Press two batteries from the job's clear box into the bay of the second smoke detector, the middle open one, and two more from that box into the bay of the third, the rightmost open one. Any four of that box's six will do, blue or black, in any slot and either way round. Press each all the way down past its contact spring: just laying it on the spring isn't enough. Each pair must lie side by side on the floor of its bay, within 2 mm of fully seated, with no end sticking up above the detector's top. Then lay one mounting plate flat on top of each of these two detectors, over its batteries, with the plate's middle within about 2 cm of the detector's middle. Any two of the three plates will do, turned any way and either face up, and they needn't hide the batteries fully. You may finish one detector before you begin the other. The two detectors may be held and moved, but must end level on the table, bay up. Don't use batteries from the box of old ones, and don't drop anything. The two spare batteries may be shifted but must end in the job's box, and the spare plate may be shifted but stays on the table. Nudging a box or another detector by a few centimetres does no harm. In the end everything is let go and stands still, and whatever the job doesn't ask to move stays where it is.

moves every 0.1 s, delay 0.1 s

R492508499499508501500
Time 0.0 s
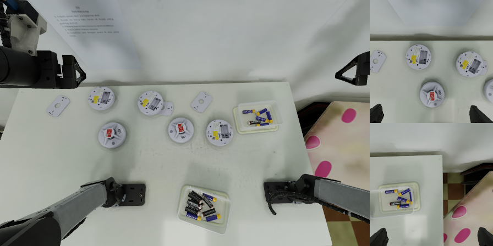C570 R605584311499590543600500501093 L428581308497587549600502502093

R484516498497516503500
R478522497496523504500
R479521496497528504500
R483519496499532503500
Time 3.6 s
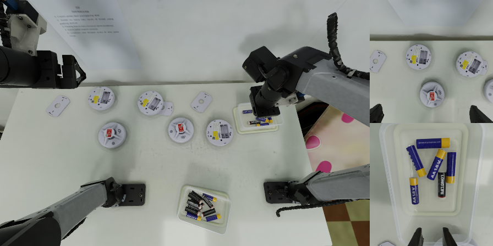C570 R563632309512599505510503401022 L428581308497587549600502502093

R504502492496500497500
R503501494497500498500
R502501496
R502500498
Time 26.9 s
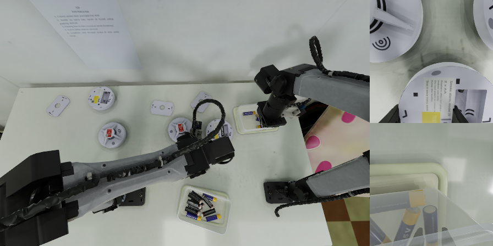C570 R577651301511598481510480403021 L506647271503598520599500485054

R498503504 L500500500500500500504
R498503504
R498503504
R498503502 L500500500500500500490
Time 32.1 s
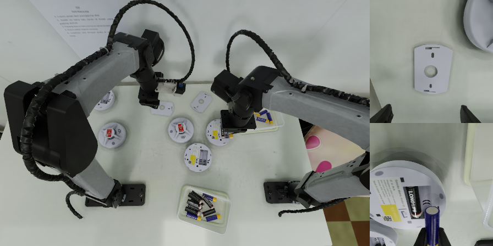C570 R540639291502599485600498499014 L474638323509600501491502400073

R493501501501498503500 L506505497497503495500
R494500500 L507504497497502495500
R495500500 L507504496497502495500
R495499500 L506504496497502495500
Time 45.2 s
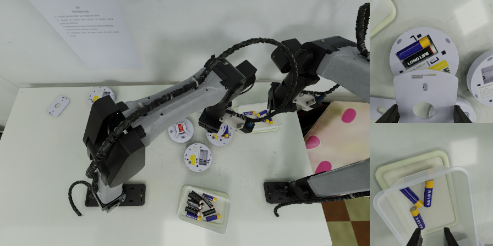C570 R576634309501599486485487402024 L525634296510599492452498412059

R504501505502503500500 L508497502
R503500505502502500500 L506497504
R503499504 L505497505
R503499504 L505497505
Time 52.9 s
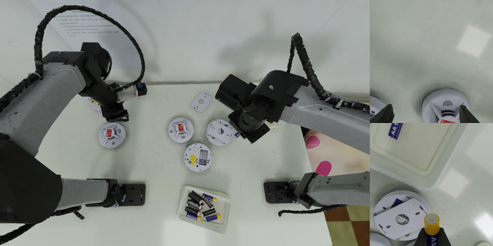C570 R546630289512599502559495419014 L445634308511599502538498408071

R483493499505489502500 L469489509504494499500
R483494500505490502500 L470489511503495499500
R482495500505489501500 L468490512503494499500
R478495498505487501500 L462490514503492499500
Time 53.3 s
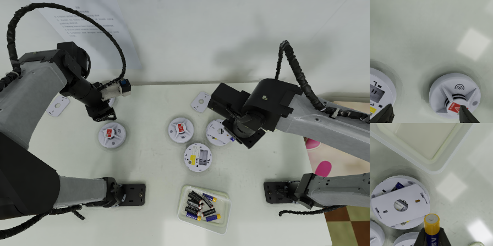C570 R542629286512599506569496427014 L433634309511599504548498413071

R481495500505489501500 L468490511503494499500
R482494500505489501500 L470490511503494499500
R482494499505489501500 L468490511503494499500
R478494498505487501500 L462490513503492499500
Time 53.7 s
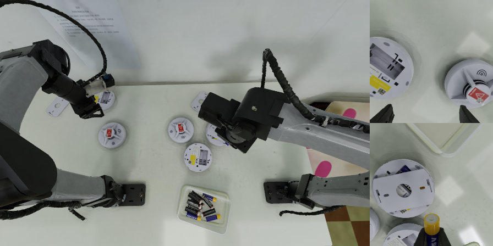C570 R537630283512599508576496436014 L422634311510599505557498418071

R481495499505490501500 L468491510503493499500
R481495500505489502500 L469490510503494499500
R481495499505489501500 L468490511503493499500
R478494498505487502500 L461490513503491499500
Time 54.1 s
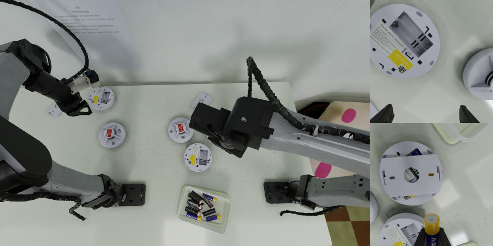C570 R532630280511599512585497447014 L409634314509599506567498426071

R480494500505489502500 L468491510503493499500
R481494499505489502500 L469491510502493499500
R479494499505488501500 L468490510502493499500
R476494497505487501500 L461490513503490499500
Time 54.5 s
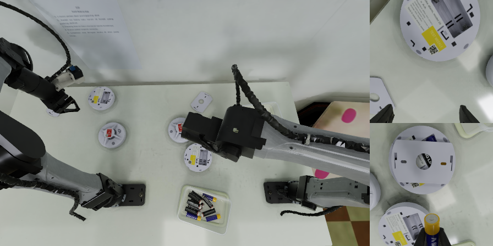C570 R527630277510598515591497458014 L397634316508599508575499434071

R480495499504489502500 L468492508502492499500
R481496499504489502500 L469492508502491499500
R480497499504488502500 L468491509502490499500
R477498498505488502500 L464491511502489499500
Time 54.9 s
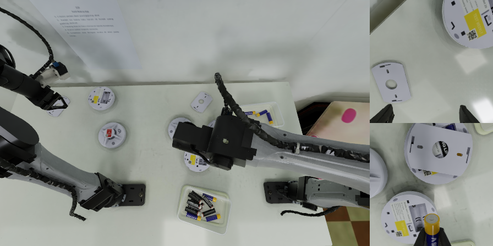C570 R522630274509598518595497470014 L385634318507599509581499442071

R479499498505489502500 L468492508502490499500
R483504501504492502500 L478499505501492498500
R486508503504495503500 L487503504501495498500
R488511505503496503500 L490505505501496499500
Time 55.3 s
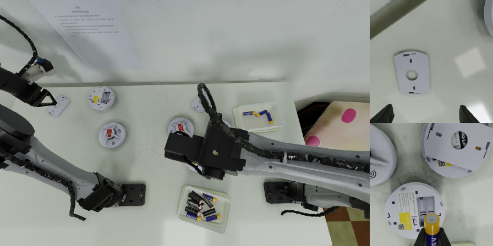C570 R518632272508598520598496480014 L374635320506599510587500450071

R491512504503497502500 L490504506502497499500
R493511503503497502500 L489501507503497500500
R493509503503498502500 L489498508504497501500
R493508503503498502500 L489498509504497501500
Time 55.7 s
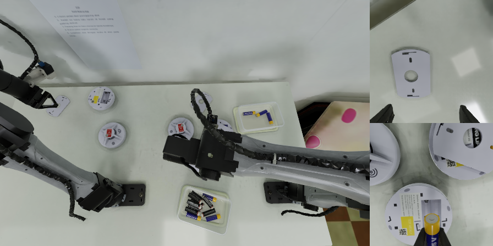C570 R516635272507598521598497483014 L373639320508599508588497452071

R493508504503499502500 L490498509504498501500
R494508503502499502500 L489499509504498501500
R495507503 L491498508504498501500
R495504503 L492495508504498502500
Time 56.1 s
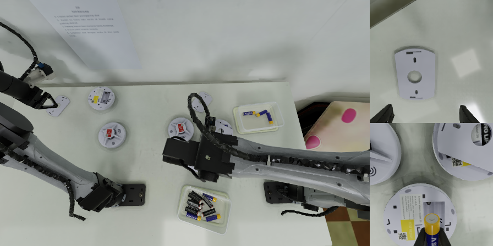C570 R515638272506597522599497484014 L371641320508599508589497455071

R496502503 L494493508504499502500
R497501503 L495492508504500501500
R497500503 L496492507504500501500
R497500503 L496492507504500501500
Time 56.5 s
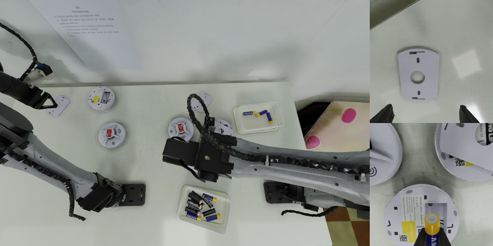C570 R515639272505597522599498485014 L370641320507599509589498455071

R497500503 L497493505503500500500
R498500503 L498495504
R499500502 L500497502
hold
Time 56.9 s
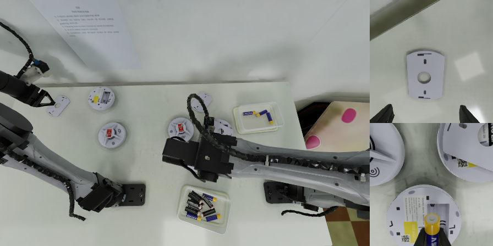C570 R514639272504597523599499485014 L369639322506599512590500456071

L502502499
L502502499
L501501499
L501501499
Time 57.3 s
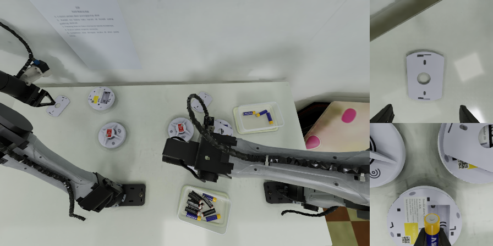C570 R514639272504597523599499485014 L369639322506599512590500456071

hold
hold
hold
R500506500501500500500
R501510500501500501500
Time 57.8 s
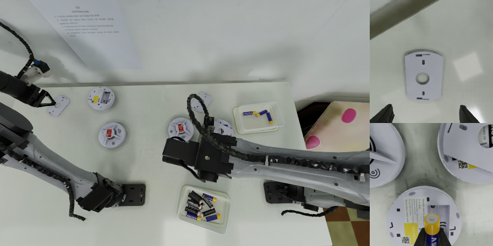C570 R514639272504597523599499485014 L369640322507599512590499456071

R500511500
R498510500
R495507500501500503500
R495508500
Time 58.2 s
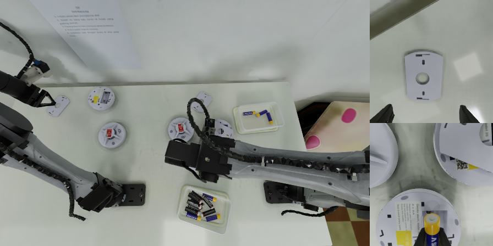C570 R516643272505597524599499485014 L369640322507599512590499456071

R496506499
R496505498
R496503495
R497503493
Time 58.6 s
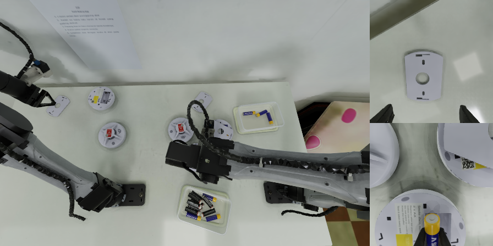C570 R515644272503597524599500486014 L369640322507599512590499456071

R497501494
R498501497
hold
hold
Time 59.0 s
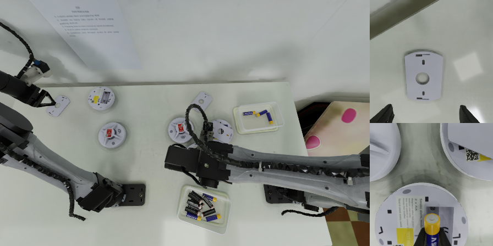C570 R514644270503597524599500487014 L369640322507599512590499456071

hold
hold
hold
hold
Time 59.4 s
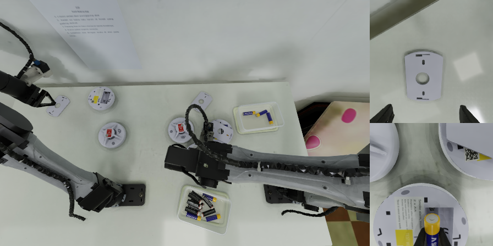C570 R514645270503597524599500485014 L369640322507599512590499456071

hold
R499497500500500500514
R499495500500500500508
R499489500
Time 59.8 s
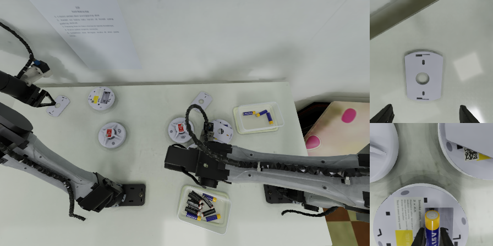C570 R515645270503597524599500485021 L369640322507599512590499456071

R499483500
R497485501498493498500
R496490501497486495500
R496495501495479492500
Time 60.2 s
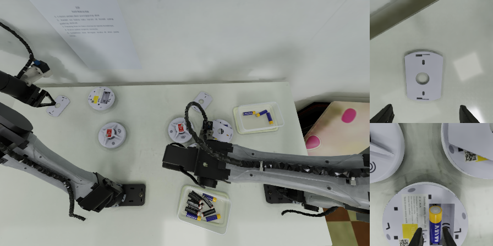C570 R513642271503597524599500487022 L369640322507599512590499456071

R495500500494476490500
R495502499493474489513
R495501498492473489513
R495501498491473490522
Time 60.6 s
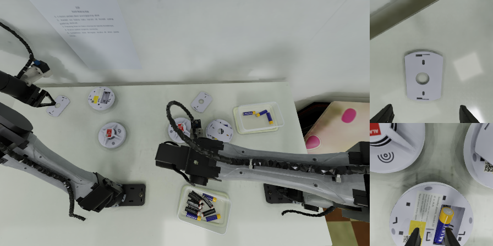C570 R511642271506597523599491508030 L369640322507599512590499456071

R495500498490473490516
R498500498492480493509
R500499497493487495500
R503499497495493497500
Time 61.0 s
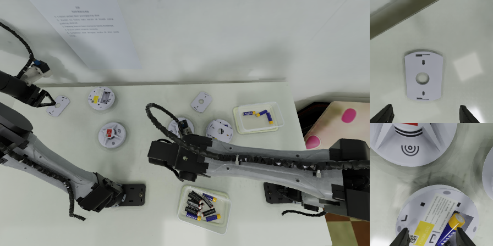C570 R508643271510597520594484530049 L369640322507599512590499456071

R502498497495496498500
R501499498496498499500
R500499498496499500500
R500499499497499500500
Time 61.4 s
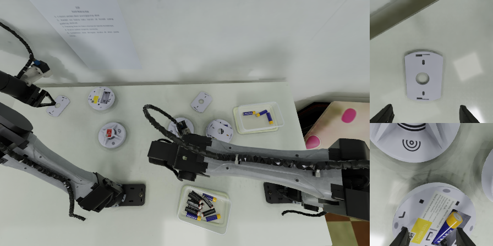C570 R509642270511598519592483535050 L369640322507599512590499456071

hold
hold
hold
hold
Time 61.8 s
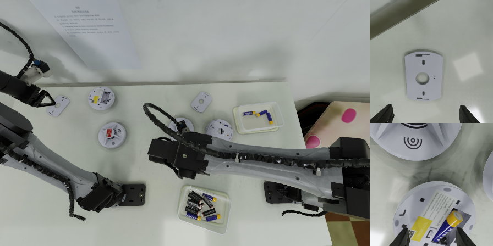C570 R509642270511598517592484536050 L369640322507599512590499456071

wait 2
R501502500
R501505501
R501510500
R501516500
R502516499
R502516499499500499500
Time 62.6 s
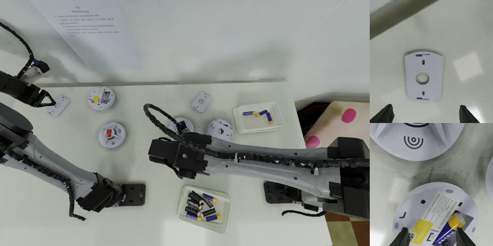C570 R509644270511598517592484536050 L369640322507599512590499456071

R502516499
R502518498
R502521498
R504521498
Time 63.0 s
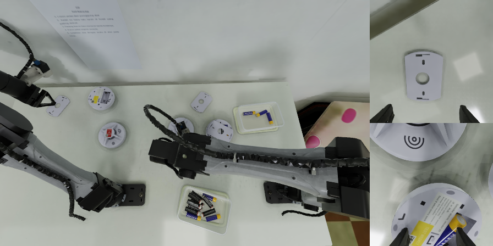C570 R509644270510598517592484536050 L369640322507599512590499456071

R505521498498500499500
R506522497496500502500
R507522497495500505500
R507523497494500508500
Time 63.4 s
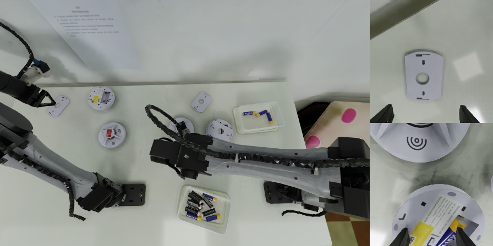C570 R508645270507598516592488536050 L369640322507599512590499456071

R508521497493500508500
R507521496493500508500
R507521496493500508500
R506521496494499505500
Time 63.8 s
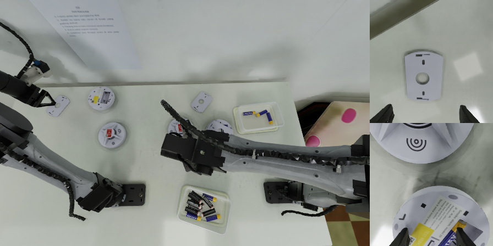C570 R509645271495599512593500536050 L369640322507599512590499456071

R506520495495499501500
R505520495497499498500
R505520495497499498500
R506520496498499498500
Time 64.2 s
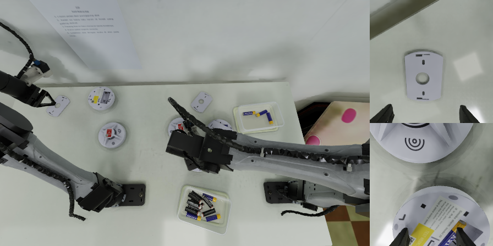C570 R509645271491599510593505536050 L369640322507599512590499456071

R506520496498499498500
R506520496498499498500
R506520496498499498500
R506497496498499497500
R506473496498499497500
R513459501498506498500
R518450508500512501500
R531463514500519502500
R538475516501524502500
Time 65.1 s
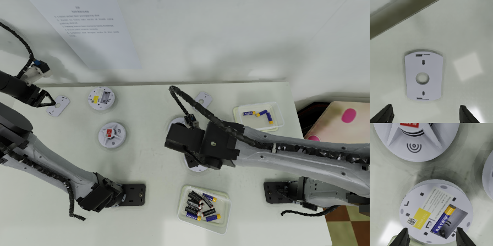C570 R511636272493599508595504531050 L369640322507599512590499456071

R538486517502527503500
R539495517502528502500
R538497519503528502486
R536495521505528503486
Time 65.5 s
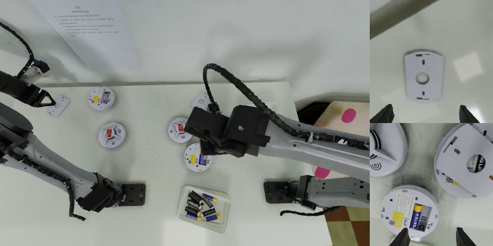C570 R523633278494599509600505506047 L369640322507599512590499456071

R535494522506528504479
R534494522506528504486
R533495523506529504493
R533495523506528504500
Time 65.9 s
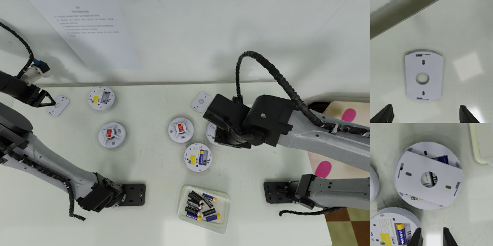C570 R534632284497599512597506478023 L369640322507599512590499456071

R533496522506528503500
R534496522507528503500
R534496522507528503500
R535496522507528503500
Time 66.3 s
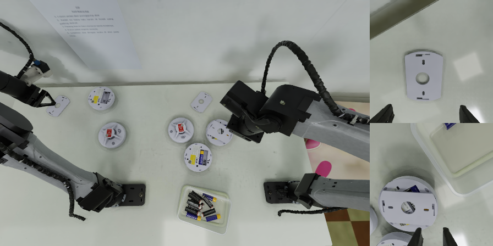C570 R543632291498599514589508455023 L369640322507599512590499456071

R535496523507528503500
R534496523507527502500
R534497522506527502500
R534497521506527502500
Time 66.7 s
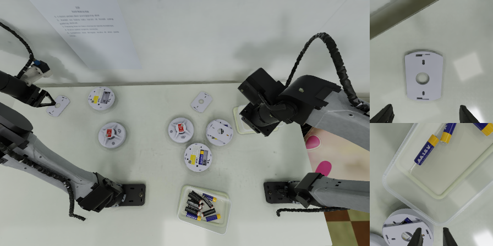C570 R555632299502599516570511429023 L369640322507599512590499456071

R534497520506526502500
R531497518507523501500
R525497514506519501500
R519500512506515500500
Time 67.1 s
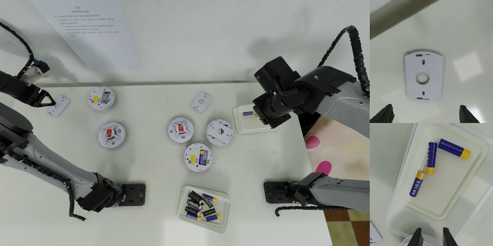C570 R564632304504598517552512415023 L369640322507599512590499456071

R515503510506512500500
R512505509505509500500
R511506507504508499500
R510505507504507499500
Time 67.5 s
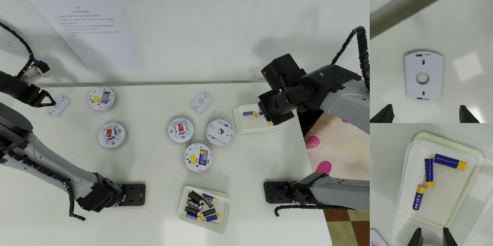C570 R569633308505598518540515409023 L369640322507599512590499456071

R509506507504507499500
R510508506503506499500
R510508506503506499500
R508506505503505498500
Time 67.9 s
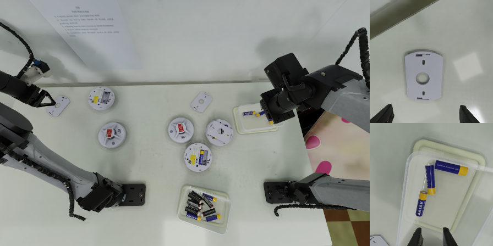C570 R571634309505598519535516408023 L369640322507599512590499456071

R505505503503503498500
R504503502502502498500
R504503501502502498500
R504503501502502498500
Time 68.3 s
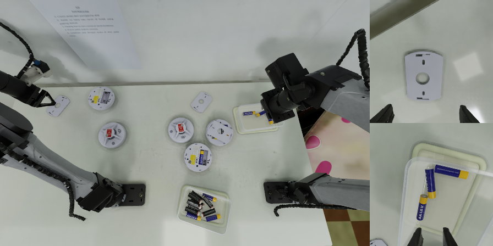C570 R572635310506598519533517407023 L369640322507599512590499456071

R504502501502502498500
R504502501502502498500
R503500501
R501500501
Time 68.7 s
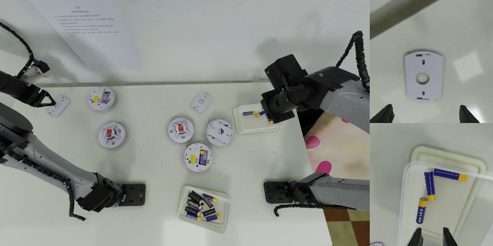C570 R573635310508598520532517407023 L369640322507599512590499456071

hold
hold
hold
hold
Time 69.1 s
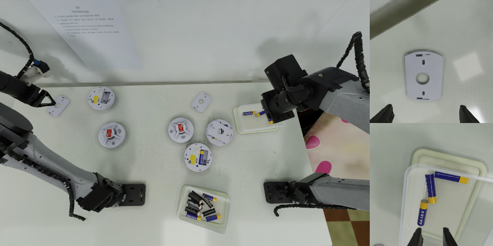C570 R573635310508597521531518407023 L369640322507599512590499456071

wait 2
R501511502
R501523505500501501500
R501522505
R500523509
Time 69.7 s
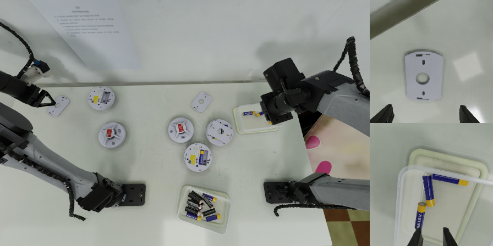C570 R574639310509598520531517406023 L369640322507599512590499456071

R500521511
R500522510
R499516507
R499514507
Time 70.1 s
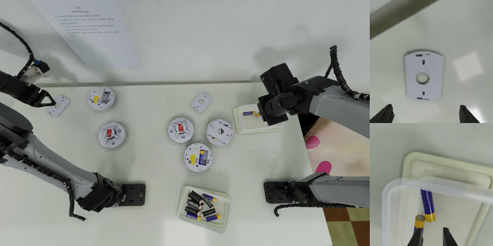C570 R574645312509597521529518406023 L369640322507599512590499456071

R498512507
R499514505
R500513503
R500512503
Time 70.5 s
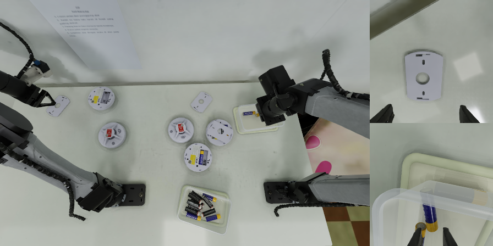C570 R574648313509597522529518406023 L369640322507599512590499456071

R500512504
R499513504
R499510502
R499507501
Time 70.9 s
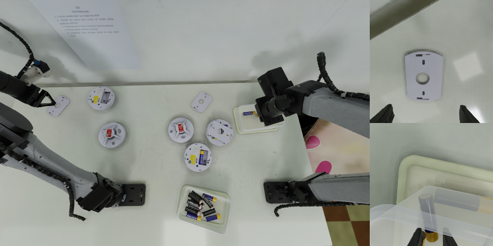C570 R575651313509597522529518406023 L369640322507599512590499456071

R499505501
R499504500
R500504500
R499504499
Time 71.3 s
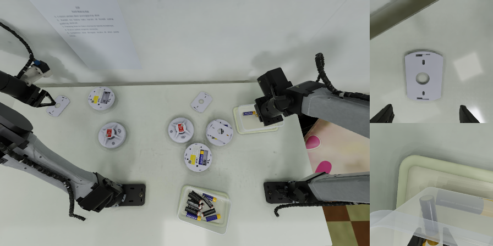C570 R575652314509597522530518406023 L369640322507599512590499456071

R499503499
R498501500
hold
hold
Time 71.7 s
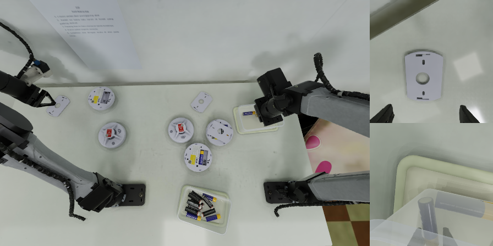C570 R575652314508597521531517406023 L369640322507599512590499456071

hold
hold
hold
R500499501500501500486
